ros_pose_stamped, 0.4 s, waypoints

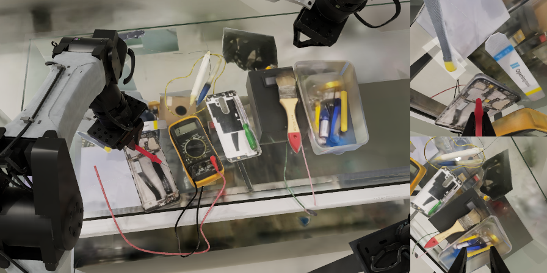R 375 -224 214, 26 13 -96, 65 -76 7, 28. L 364 118 46, -17 -10 -98, 59 -81 -2, 9. Camera 20 93 740, 40 -15 -90, -35 -94 0
right_pose: {position: {x: 0.3755, y: -0.2242, z: 0.2135}, orientation: {x: -0.926, y: -0.348, z: -0.148, w: 0.017}}
right_gripper: {position: 0.0283}
left_pose: {position: {x: 0.3645, y: 0.1182, z: 0.0459}, orientation: {x: 0.946, y: 0.309, z: -0.098, w: 0.020}}
left_gripper: {position: 0.0095}

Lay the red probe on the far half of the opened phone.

right_pose: {position: {x: 0.3756, y: -0.2242, z: 0.2136}, orientation: {x: -0.925, y: -0.348, z: -0.148, w: 0.017}}
right_gripper: {position: 0.0281}
left_pose: {position: {x: 0.3686, y: 0.1157, z: 0.0515}, orientation: {x: 0.944, y: 0.317, z: -0.090, w: 0.029}}
left_gripper: {position: 0.0038}
